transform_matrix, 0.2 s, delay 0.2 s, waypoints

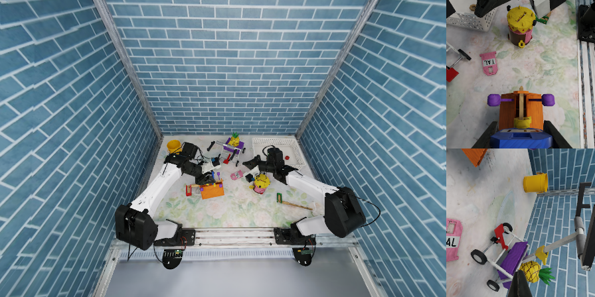R 336 -61 182, 44 79 -43, 32 31 90, 0. L 233 118 209, 9 -69 -72, -98 -18 5, 48. Camera -138 74 864, 65 -1 -76, -1 -100 1
right matrix: -0.838 0.319 0.442 0.336 0.533 0.308 0.788 -0.061 0.115 0.896 -0.428 0.182; gripper: 0.000
left matrix: 0.162 -0.983 0.089 0.233 -0.702 -0.179 -0.690 0.118 0.694 0.049 -0.719 0.209; gripper: 0.048

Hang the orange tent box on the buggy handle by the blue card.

right matrix: -0.842 0.316 0.437 0.336 0.527 0.310 0.791 -0.060 0.114 0.897 -0.428 0.182
left matrix: 0.414 -0.843 0.344 0.276 -0.607 -0.537 -0.586 0.138 0.679 0.034 -0.733 0.231; gripper: 0.038
